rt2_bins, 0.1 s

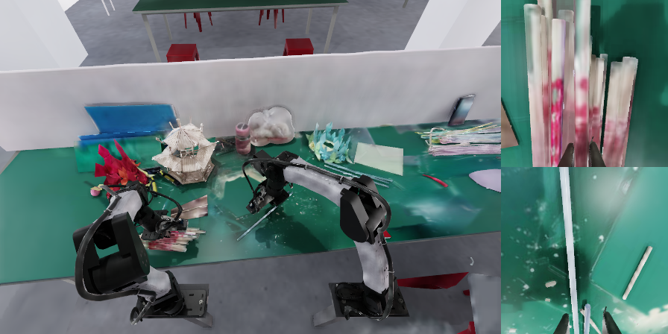R 323 -10 71, 8 8 -99, 75 65 11, 22. L 209 365 43, -1 -22 -98, -100 7 0, 9. Camera -117 60 825, 63 1 -78, 0 -100 -1

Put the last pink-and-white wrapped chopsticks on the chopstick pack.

0 128 128 127 128 128 128 193 128 128 126 128 128 128 244
